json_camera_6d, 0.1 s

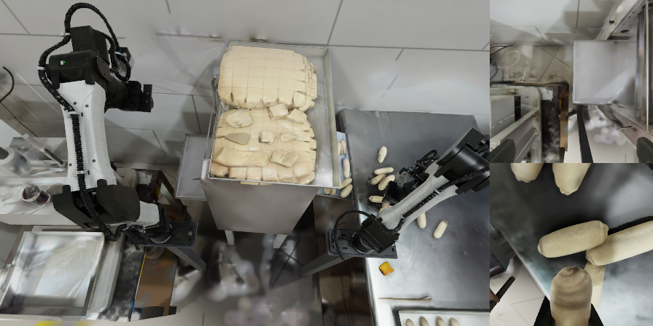R 537 145 1016, -12 41 90, 89 44 -9, 21. L -298 -159 714, 0 1 100, 100 4 0, 94. Camera 1047, 0 -46 -89
{"right": {"position": [0.537, 0.145, 1.016], "rotation": [0.436, -0.796, 0.419, 0.892, 0.443, -0.086], "gripper": 0.021}, "left": {"position": [-0.298, -0.159, 0.714], "rotation": [0.040, -0.999, 0.011, 0.999, 0.040, -0.001], "gripper": 0.094}}

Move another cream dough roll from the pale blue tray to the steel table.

{"right": {"position": [0.562, 0.173, 1.008], "rotation": [0.422, -0.805, 0.417, 0.906, 0.395, -0.154], "gripper": 0.020}, "left": {"position": [-0.298, -0.159, 0.714], "rotation": [0.040, -0.999, 0.011, 0.999, 0.040, -0.001], "gripper": 0.094}}
